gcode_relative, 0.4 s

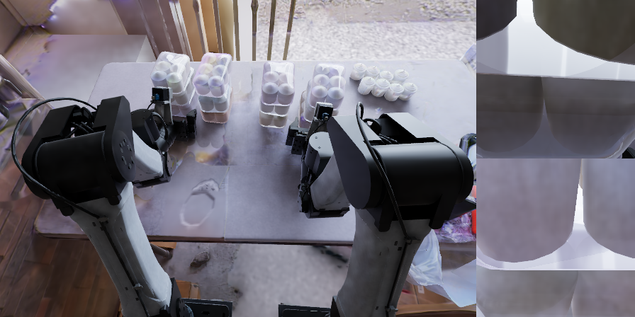R 460 -143 30, 97 -12 -22, -12 -99 0, 87. L 503 229 17, 95 -12 -30, -12 -99 2, 87. Camera 62 14 560, 47 6 -88, 6 -100 -4

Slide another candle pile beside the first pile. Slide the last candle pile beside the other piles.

T1 G91 G1 X-33.8 Y3.3 Z1.5 A0.2 B1.0 C0.2 S88.3
T2 G91 G1 X-33.4 Y3.3 Z3.6 A-0.1 B-0.2 C-0.7 S88.2
